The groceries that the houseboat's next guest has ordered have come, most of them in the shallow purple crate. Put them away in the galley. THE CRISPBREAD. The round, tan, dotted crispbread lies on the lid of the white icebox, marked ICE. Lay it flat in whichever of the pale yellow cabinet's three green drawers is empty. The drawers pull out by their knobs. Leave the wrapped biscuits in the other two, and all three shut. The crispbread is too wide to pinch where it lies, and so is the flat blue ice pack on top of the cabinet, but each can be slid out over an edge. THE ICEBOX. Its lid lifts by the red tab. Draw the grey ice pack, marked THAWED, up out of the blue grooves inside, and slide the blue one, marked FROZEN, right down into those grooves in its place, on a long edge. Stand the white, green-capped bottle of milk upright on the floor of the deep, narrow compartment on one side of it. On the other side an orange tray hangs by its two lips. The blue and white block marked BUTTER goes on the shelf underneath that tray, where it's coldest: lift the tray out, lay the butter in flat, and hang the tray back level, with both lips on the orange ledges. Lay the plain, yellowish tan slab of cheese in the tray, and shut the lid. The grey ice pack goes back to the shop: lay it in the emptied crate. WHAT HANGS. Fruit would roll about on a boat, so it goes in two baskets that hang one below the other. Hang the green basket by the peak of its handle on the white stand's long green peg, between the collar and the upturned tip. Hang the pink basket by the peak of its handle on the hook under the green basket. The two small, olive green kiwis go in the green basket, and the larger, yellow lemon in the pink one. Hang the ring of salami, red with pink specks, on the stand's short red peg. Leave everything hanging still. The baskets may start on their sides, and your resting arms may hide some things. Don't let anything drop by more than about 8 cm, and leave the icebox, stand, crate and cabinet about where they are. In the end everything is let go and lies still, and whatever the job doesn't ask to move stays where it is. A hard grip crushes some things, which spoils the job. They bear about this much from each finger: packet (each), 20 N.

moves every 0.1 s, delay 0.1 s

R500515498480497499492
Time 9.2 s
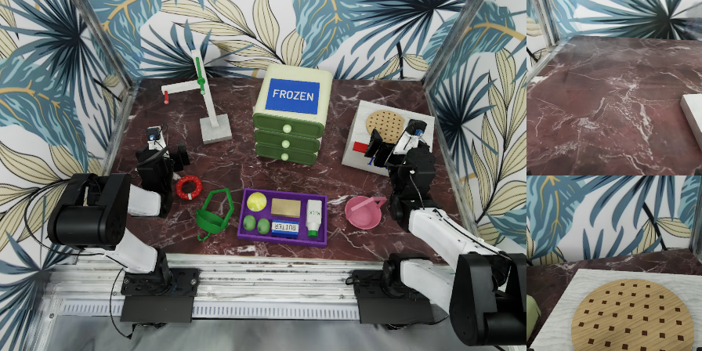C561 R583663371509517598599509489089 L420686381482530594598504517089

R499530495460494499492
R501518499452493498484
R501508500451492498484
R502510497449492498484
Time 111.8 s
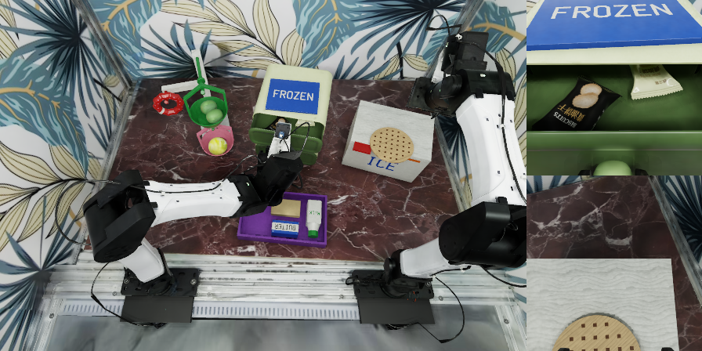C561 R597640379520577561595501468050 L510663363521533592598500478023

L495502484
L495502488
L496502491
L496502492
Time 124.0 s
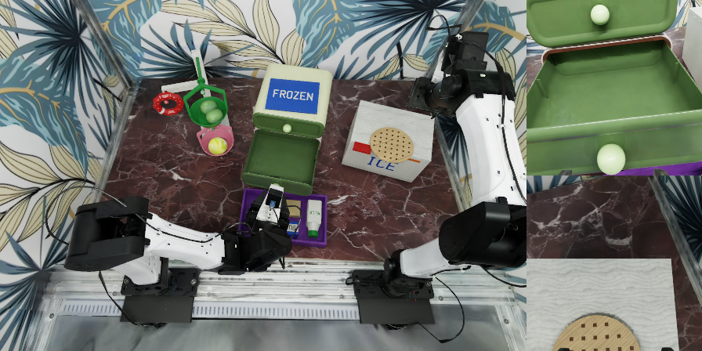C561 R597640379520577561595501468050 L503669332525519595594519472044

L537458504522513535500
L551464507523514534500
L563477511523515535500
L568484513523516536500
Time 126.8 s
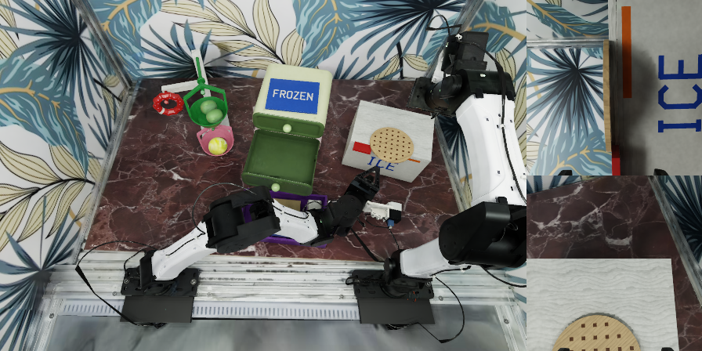C561 R597640379520577561595501468050 L572677349561502579498600499044

L500498500
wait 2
L508500509500500500492
L516501519500501501492
L519502526500501502491
L517506528499500504495
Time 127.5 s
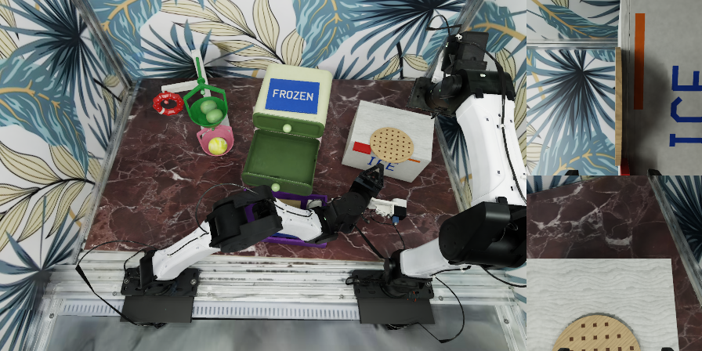C561 R597640379520577561595501468050 L576674353561498579502600501035

L515509525499500505500
L515511520498501505500
L512510515499501504500
L509508513499501503500
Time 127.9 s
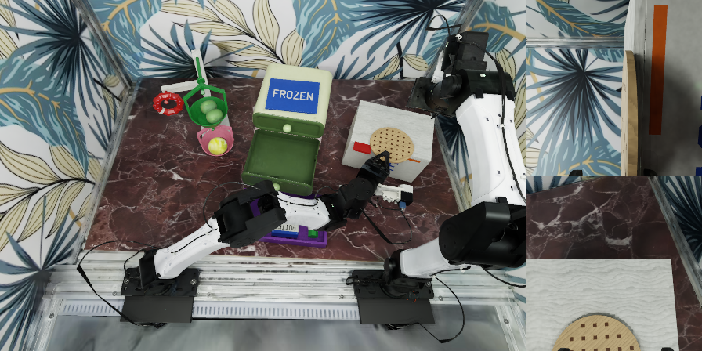C561 R597640379520577561595501468050 L581674361560498580502600501032

L505508508499500503500
L503507504499500503500
L501507501499500503500
L501507500499500503500
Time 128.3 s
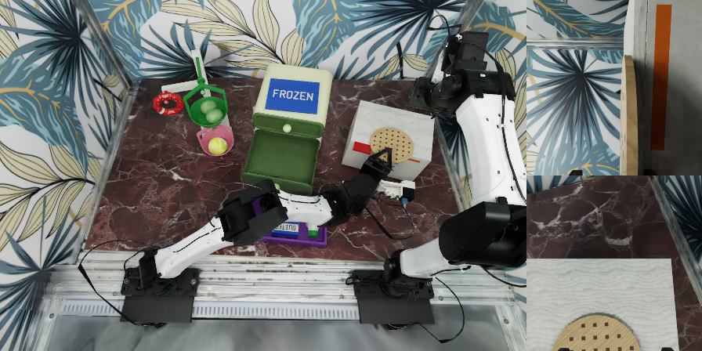C561 R597640379520577561595501468050 L582674363560498580502600501032

L500507501499500503500
L500507500499500503500
L500506500499500503500
L500505500
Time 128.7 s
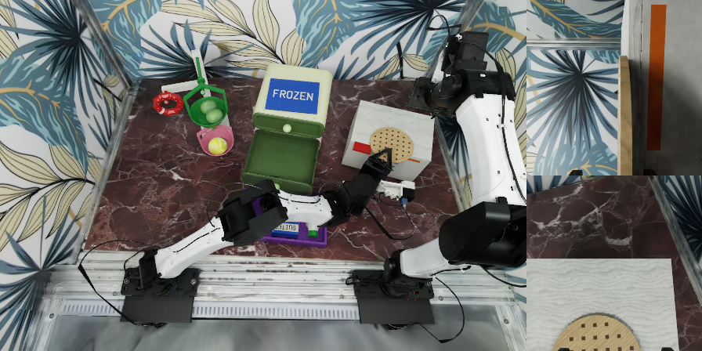C561 R597640379520577561595501468050 L582675363560499580501600501032

L500503500
hold
hold
hold
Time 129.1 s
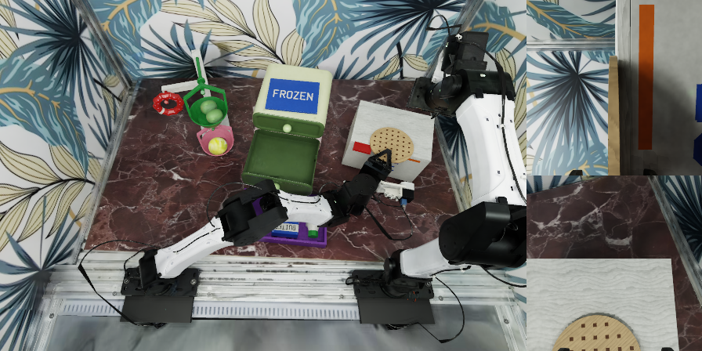C561 R597640379520577561595501468050 L582676363560500580499600500032

hold
L500499500500500500467
L500500500500500500467
L500500500500500500487
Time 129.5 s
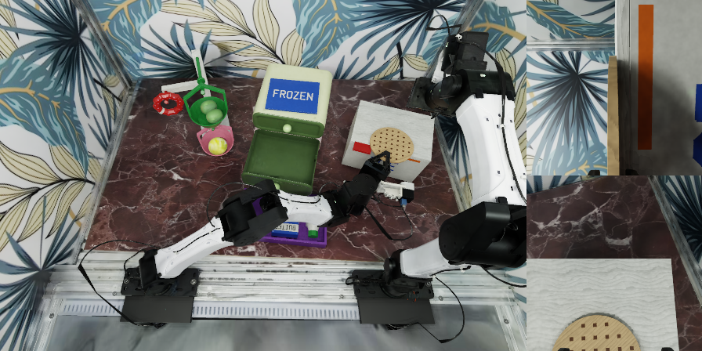C561 R597640379520577561595501468050 L582676363560500580499600500004

hold
L500500500500500500496
L500500500500500500495
L498487499
L495474498499499500495
L479462485498498499495
L463451473497497499495
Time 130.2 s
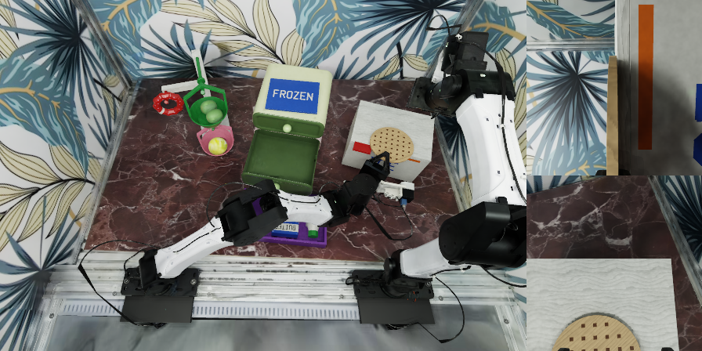C561 R597640379520577561595501468050 L581676363560502580497600499005

L443449465495495499495
L434449460494494497495
L427456461491493498495
L422464465489491499495
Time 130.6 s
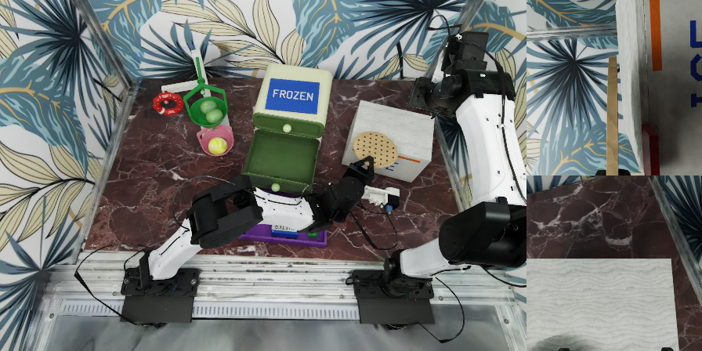C561 R597640379520577561595501468050 L562666352557511581490599493005

L417473471487489502495
L412480474485488504495
L409486478483486507495
L405490481481485509495
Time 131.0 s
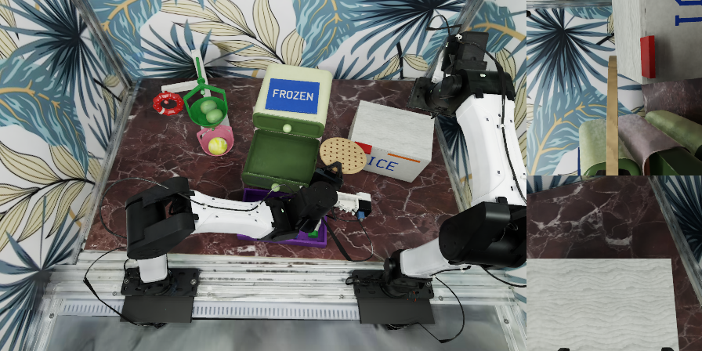C561 R597640379520577561595501468050 L537658344549525584486597480005

L405492483481485509495
L403495484480485510495
L415499490481486509495
L426501495482486508495
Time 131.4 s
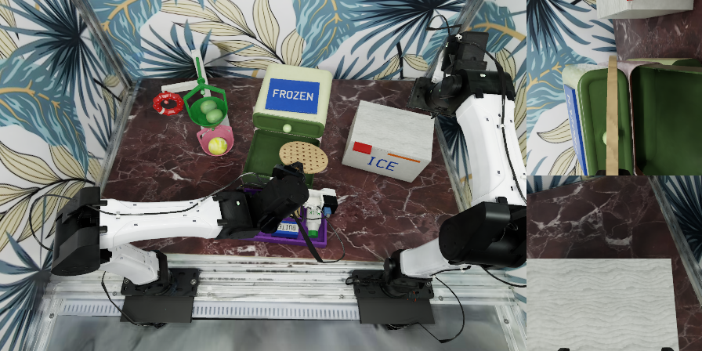C561 R597640379520577561595501468050 L511651340537542583483591462005

L455505509483487507495
L480504519484487504495
L501504525487489502495
L512508525490492501495
